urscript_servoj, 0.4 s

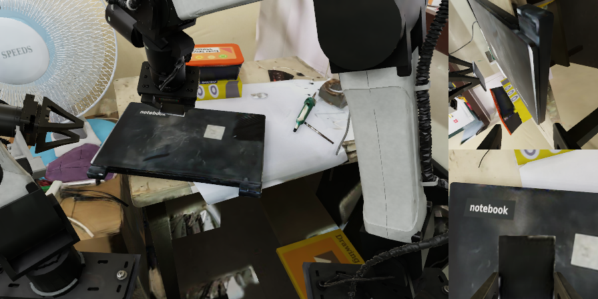R joints 54 116 94 -49 18 51, 312 111 98, 43 7 -90, 1 -100 -7, 50. L joints 46 121 68 -80 55 -113, 264 302 58, 31 -85 -42, 17 48 -86, 47. Camera -196 0 439, 74 1 -67, 3 -100 3
servoj([0.9419, 2.0201, 1.6379, -0.8628, 0.3117, 0.8970]) # right
rq_move(121) # right
servoj([0.7946, 2.1110, 1.1883, -1.3935, 0.9635, -1.9681]) # left
rq_move(127) # left

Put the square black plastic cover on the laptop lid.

servoj([0.9519, 2.0954, 1.5651, -0.7841, 0.3536, 0.9052]) # right
rq_move(127) # right
